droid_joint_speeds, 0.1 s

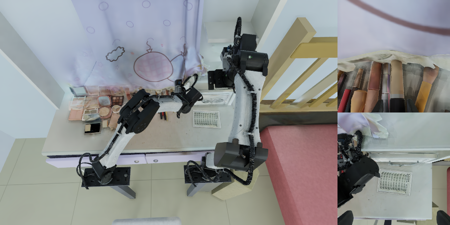R joints -12 77 98 -83 -6 -11, 278 -269 302, 48 1 -88, 2 -100 0, 94. L joints -51 135 95 -21 -50 -44, 425 -95 24, 79 24 -57, 18 -97 -16, 26. Camera -176 -39 835, 52 -3 -85, -3 -100 1

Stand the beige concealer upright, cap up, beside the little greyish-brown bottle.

[0.00, 0.00, 0.00, 0.00, 0.00, 0.00, 0.00, 0.00, -0.01, 0.01, -0.01, 0.00, 0.00, 0.73]
